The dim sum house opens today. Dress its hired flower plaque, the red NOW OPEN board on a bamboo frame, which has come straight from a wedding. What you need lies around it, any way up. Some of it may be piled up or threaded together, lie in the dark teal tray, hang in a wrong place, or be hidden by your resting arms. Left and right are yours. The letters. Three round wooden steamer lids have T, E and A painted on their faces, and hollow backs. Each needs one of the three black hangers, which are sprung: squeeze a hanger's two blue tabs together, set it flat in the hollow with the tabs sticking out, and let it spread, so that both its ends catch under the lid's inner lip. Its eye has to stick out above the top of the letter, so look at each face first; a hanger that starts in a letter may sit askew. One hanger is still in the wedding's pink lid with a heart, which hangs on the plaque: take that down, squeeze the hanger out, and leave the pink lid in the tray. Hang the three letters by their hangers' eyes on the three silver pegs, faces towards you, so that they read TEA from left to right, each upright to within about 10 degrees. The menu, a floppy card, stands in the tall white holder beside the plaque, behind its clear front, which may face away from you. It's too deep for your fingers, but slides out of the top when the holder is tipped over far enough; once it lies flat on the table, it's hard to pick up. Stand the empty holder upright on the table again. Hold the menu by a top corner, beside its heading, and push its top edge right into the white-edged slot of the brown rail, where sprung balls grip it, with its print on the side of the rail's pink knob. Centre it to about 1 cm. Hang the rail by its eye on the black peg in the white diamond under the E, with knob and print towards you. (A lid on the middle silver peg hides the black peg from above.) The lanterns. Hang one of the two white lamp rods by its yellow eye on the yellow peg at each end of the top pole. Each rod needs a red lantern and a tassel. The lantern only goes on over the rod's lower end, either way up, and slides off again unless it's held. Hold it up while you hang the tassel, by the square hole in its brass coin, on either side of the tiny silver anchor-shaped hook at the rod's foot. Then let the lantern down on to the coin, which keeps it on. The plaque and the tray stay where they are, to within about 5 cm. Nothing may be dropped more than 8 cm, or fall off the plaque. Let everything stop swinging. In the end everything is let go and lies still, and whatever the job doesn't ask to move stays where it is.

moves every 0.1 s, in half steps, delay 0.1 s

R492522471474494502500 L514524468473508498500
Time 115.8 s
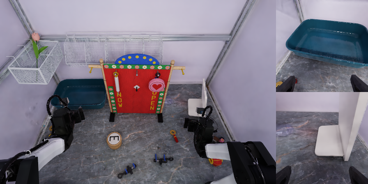C548 R583677367519540590598489484090 L407665368473537589596501529090

R486544441448490501500 L528548436447516495500
R479516422438484502500 L542522406432526493500
R475484421440482502500 L552480390430532493500
R471452417442478504500 L557440383434538493500
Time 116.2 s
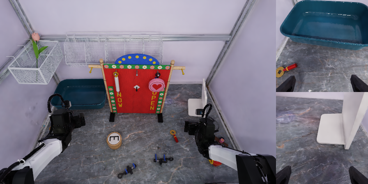C548 R581676360514557581599488491090 L411667358481558579598505520090

R468442410440476504500 L561432373432540491500
R464434398434472507500 L561428367432542489500
R463426390433470509500 L562426364432544489500
R463410388435470511500 L555422386444540489500
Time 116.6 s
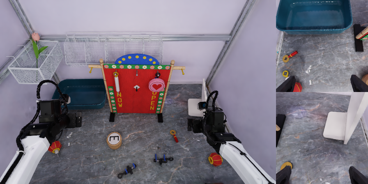C548 R576659352504572569599490504090 L418649346497576565600503501090

R463396388437470513500 L550422406457536492500
R467396408449474511500 L536448439469528494500
R474408427457476510500 L527466462479522497500
R483442448469482506500 L515484480488514500500
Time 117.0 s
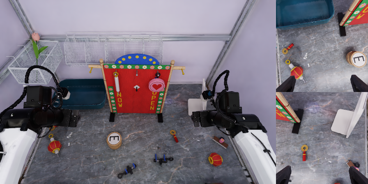C548 R572636345493583556598497517090 L423636338507583555599500487090

R489458467480486503500 L509488493496508501500
R493476479490490501500 L506492497
R497484490496494499500 L506492497
R497490494 L506492499
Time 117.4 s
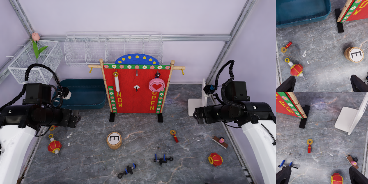C548 R571631343490586551598499521090 L424635337508584553599500485090

R497492496 L504490499
R499492496 L504490499
R499490494 L504492499
R499490494 L504492497
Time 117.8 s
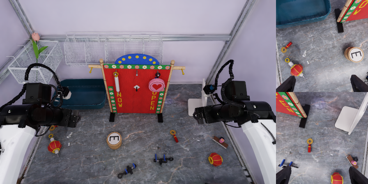C548 R571631343490586550598499522090 L424635337508584554599500485090

R499492496 L504496497
R499498496 L504498497
hold
hold
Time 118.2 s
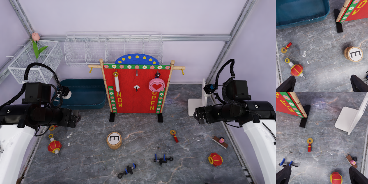C548 R571630343490586550597498522090 L424634337509584553599500484090

hold
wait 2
R511490535526504497500 L498478529522496513500
R523480567550508493500 L498458557542490527500
R542490583573514488487 L531428581573484531487
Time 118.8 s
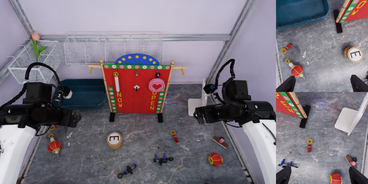C548 R571631345490583555597497522090 L426632340506581558598505481090

R558496587588520482487 L559406591597478527487
R565506578592522479485 L588394587612474507482
R565502574594524479491 L598384584620470490489
R561494566592524479488 L595392574613470469485
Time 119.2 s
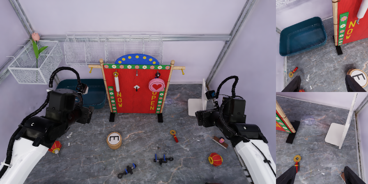C548 R578642351500562579598485512070 L445625350502551586596524484067

R558488559588524482492 L589394565605472456491
R555478549584522483490 L578408556591476445487
R552470541581522485493 L575426550581480443491
R545468534575520486492 L566458552560486450490
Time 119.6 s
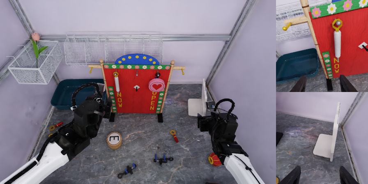C548 R585652356511536593597476497056 L463619359504512599599513495050

R542468527571520486495 L562480552543492458494
R539470519565518489493 L529492551525492472500
R536470511561518490495 L506502548510492485500
R535488518547514492495 L490488530507492489500
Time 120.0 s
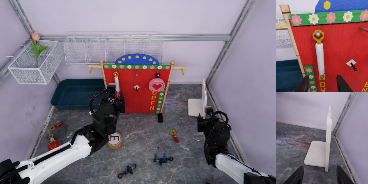C548 R588660360517521596596474488049 L473623366504502600600504496044

R533508524533514493500 L486476518509494489500
R530510528520510497500 L487476508509494489500
R524506531510508499500 L489482506507496491500
R517476524514506498500 L489484506505496491500
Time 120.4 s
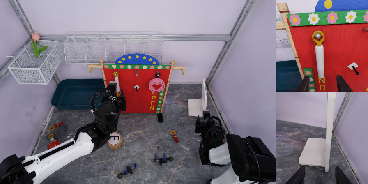C548 R592671365521517596595473484045 L473622368503501600600503497044

R512472515512506498500 L489486506505496491500
R510482499508506499500 L491486505505496493500
R510486497506506499500 L494490503503498496500
R510486497506506499500 L496494503
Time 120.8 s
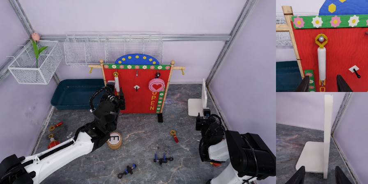C548 R592669367522515597595473483045 L472620369502498600600500498044

R510486497506506499500
R508486497506504499500
R506488497506502499500
R504492497
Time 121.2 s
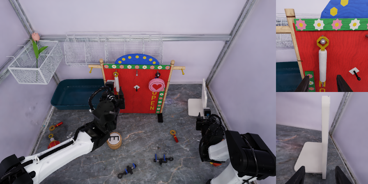C548 R593668367523513596594473481045 L472620369501498600600499499044

R504496497
hold
R499504496
R497506496
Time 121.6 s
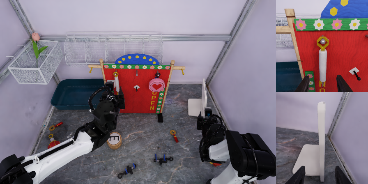C548 R594666367524511596594473480045 L472620369501498600600499499044

R497508496
R498506498
R498504498
R498504500
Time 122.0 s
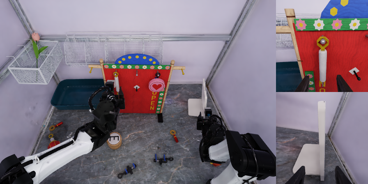C548 R594667367524511596594473480045 L472620369501498600600499499044

R498504500
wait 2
R505506520 L504502514
R511508537 L506502529500502500500
R518508558 L507502539
R524502569 L508504541
R519502566 L507498537
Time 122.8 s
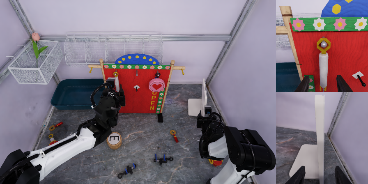C548 R596668372525512596594473479045 L472621374500499600600500500044

R514508559 L507494535
R509510549498498498500 L506494531502504498500
R508510545 L506496527502502498500
R506506531 L506498517
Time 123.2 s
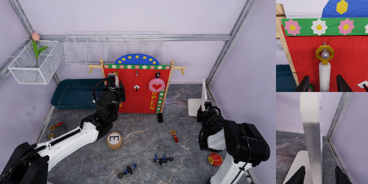C548 R598668380525510596594473478045 L472621380500499600600500500044

R505502520 L505500507
R502502512 L504498501
R501504510 L504496499
R499500510500498500460 L504496499
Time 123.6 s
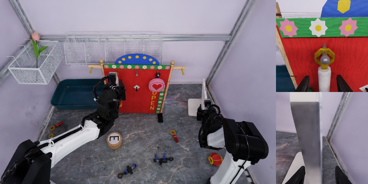C548 R599669382525511596594472479045 L472621382500499600600500500044

R499500510500498500460 L504496499
R499500510500498500480 L504496499
R499498510500498500492 L502496500
R501500506500498500492
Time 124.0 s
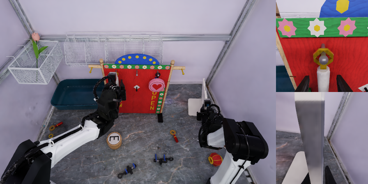C548 R599669383525511596594472479014 L472621382501499600600500499044

R501500504502500500492
R498494500498500502490
R498488498492500503490
R498480498494500503490
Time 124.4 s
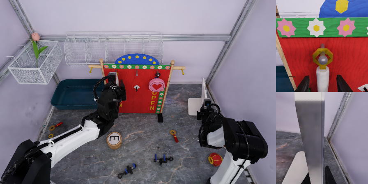C548 R599669384525512596594471479014 L472621382501499600600499499044

R497478496
R499474496
R497470496502500500490
R499468496
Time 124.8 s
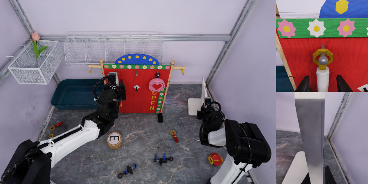C548 R599668384524515596594471481014 L472621382501499600600499499044

R500464498508500499490
R500462498510500499490
R500462498510500499490
R500462498510500499490
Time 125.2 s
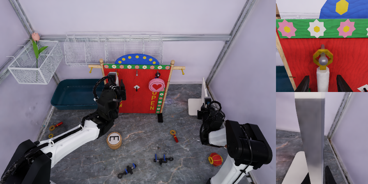C548 R599667384524515596594471481014 L472621382501498600600499499044

R500462498510500499490
R500462498510500499490
R500462498510500499490
R500464500510500499490
R500466500512502498490
R500468502512502498490
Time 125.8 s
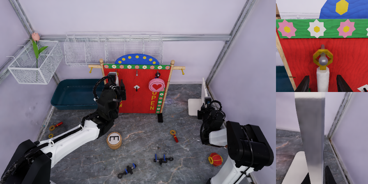C548 R599667383524517596594471481014 L472621382501498600600499499044

R500468502512502498490
R500470502512502498490
R500472502512500498490
R502480502510500499490
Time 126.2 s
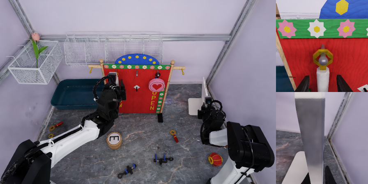C548 R599665383524514596594471481014 L472621382501498600600499499044

R502486500508500499490
R500492500
hold
R500506500
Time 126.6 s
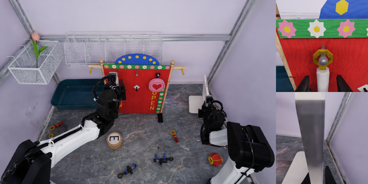C548 R599662384524510597594472480014 L472621382501498600600499499044

R500508500
R498510500
R500510498
R500510498
R500510500
R500508500
R500508500
R500508500
R500508500 L500500500500500500463
R500506500 L500500500500500500463
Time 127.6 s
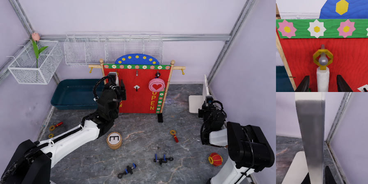C548 R599662384524510597594472479014 L472621382501498600600499499025

R500506500 L500500500500500500483
R500506500 L502500500500500500492
R500506500 L500500500500500500492
R500506500 L502500500500500500491
R500506500 L502496500
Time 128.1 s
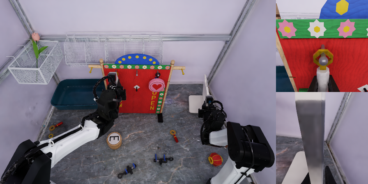C548 R599662384524510597594472479014 L472621382501498600600499499016

R500506500 L502494500
R500504500 L502492498
L503492494
L503496494
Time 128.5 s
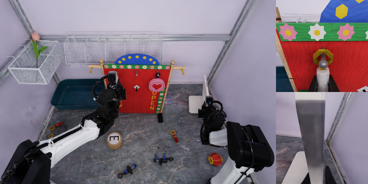C548 R599663384524510596594472480014 L472620382501498600600499499016

L503496494
L501494494
L501494494
L501494494
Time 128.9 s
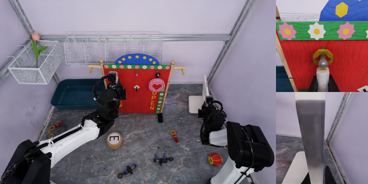C548 R599663384524510596594472480014 L472620382501499600600499499017

L501492494
L501492494
L499492494
L497490496
L499492496
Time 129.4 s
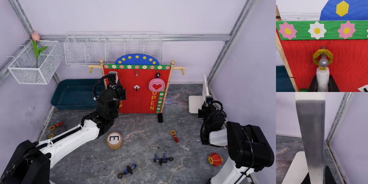C548 R599663384524510596594472480014 L472620382501499600600499499017

L500496498
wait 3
L504502499
L506502499
L506502501
L504502501
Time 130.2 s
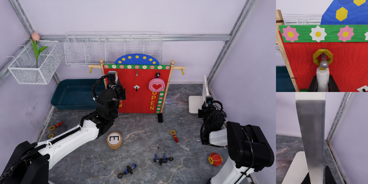C548 R599663384524511596594472480014 L472619381501498600600499499017

L502502498
L501504494
L501504490
L498504486
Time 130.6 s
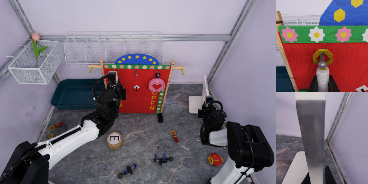C548 R599663384524511596594472480014 L473618381501498600600499499017

L498508484
L498510482
L499510478
L499510476
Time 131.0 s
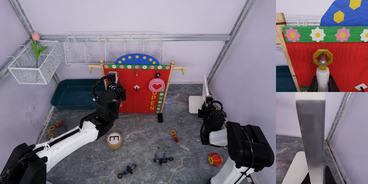C548 R599663384524511596594472480014 L472618379500499600600499500017

L499508478
L499510480
L500516482
L500522486
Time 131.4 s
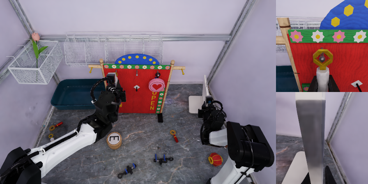C548 R599663384524511596594472480014 L473616376501497600600498499017

L499522490
L497520496
L496518497
L498518498
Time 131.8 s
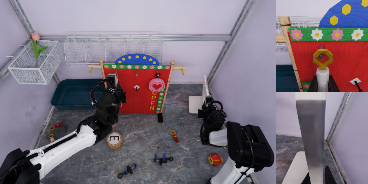C548 R599663384524511596594472480014 L473617375501497600600498499017

L498520498
L498516498
L500510498
hold
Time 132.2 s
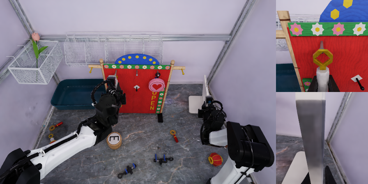C548 R599663384524511596594472480014 L473619374501499600600499499017

hold
hold
hold
hold
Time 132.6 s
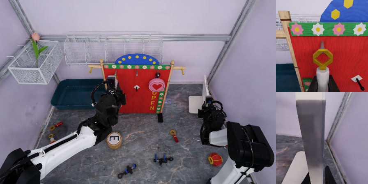C548 R599663384524511596594472480014 L472619374500498600600499500017

hold
L501506480498502502490
L501508460496504503490
L471506453496508503490
L442496461496512503490
